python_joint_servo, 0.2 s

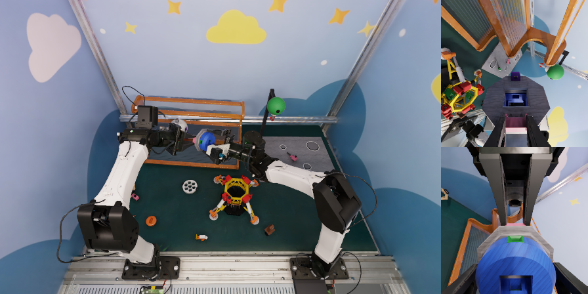R joints 40 105 73 31 -26 -55, 380 108 289, 42 91 -4, 55 -22 81, 78. L joints -3 88 87 -47 47 -74, 371 165 310, 43 -75 -50, 56 -22 80, 24. Camera -138 74 882, 64 -2 -77, 0 -100 2
right.servo_j([0.691, 1.828, 1.282, 0.542, -0.453, -0.953])
right.gripper.move(0.078)
left.servo_j([-0.044, 1.531, 1.514, -0.812, 0.817, -1.292])
left.gripper.move(0.024)

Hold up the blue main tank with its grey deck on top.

right.servo_j([0.690, 1.818, 1.273, 0.542, -0.456, -0.952])
right.gripper.move(0.093)
left.servo_j([-0.045, 1.528, 1.513, -0.814, 0.817, -1.291])
left.gripper.move(0.010)
